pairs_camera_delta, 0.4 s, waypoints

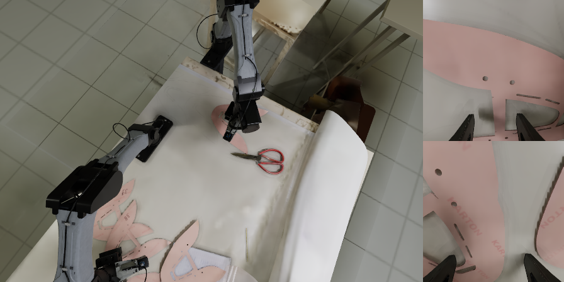R -301 417 678, 0 30 95, 29 91 -29, 77. L 107 -75 834, 0 31 95, -88 -44 15, 48. Camera 787, 0 -31 -95

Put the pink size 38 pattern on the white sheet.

R: position x=+5 y=-8 z=+8 rotation rx=+1.5 ry=+0.0 rz=-0.7 grip=-7 | L: position x=-2 y=-7 z=+13 rotation rx=+1.7 ry=-0.4 rz=+0.0 grip=-8
